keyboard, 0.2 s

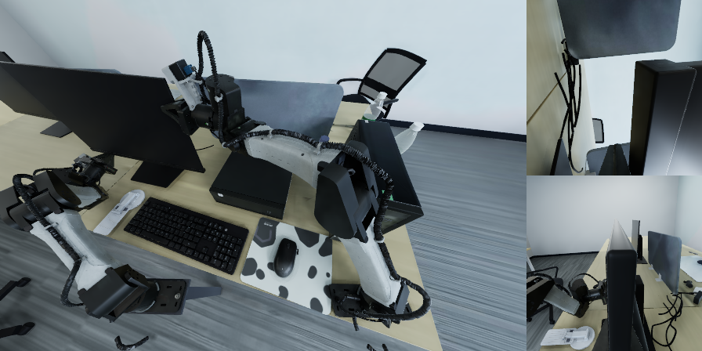R -262 197 381, -96 -11 24, 24 7 97, 9. L -693 441 484, 22 -16 96, -1 -99 -16, 0. Camera 543, -2 80 60, 100 3 0

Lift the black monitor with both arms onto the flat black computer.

R> r1 x9 L> r2
